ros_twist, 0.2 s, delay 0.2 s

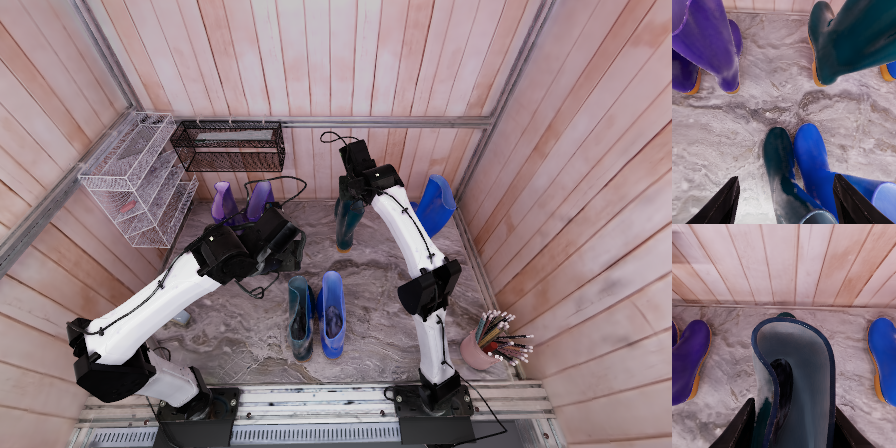R 495 -111 316, 69 6 -72, 6 -100 -3, 44. L 263 72 324, 60 -14 -79, -8 -99 12, 66. Camera -125 -46 900, 64 -1 -77, -1 -100 0

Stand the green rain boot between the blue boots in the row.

right_twist: {linear: {x: 0.020, y: 0.007, z: -0.064}, angular: {x: -0.04, y: 0.09, z: 0.03}}
right_gripper: {position: 0.000}
left_twist: {linear: {x: -0.105, y: -0.049, z: -0.008}, angular: {x: -0.03, y: 0.00, z: -0.01}}
left_gripper: {position: 0.066}
